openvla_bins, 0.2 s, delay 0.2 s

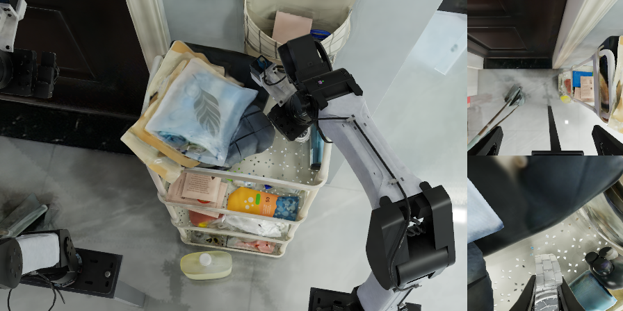R 103 -75 1030, -15 7 99, 74 -65 16, 23. L -329 -136 857, 6 -14 99, 99 15 -4, 94. Camera 1299, 0 -32 -95

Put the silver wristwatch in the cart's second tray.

128 128 128 128 127 128 51 128 128 128 128 128 128 255
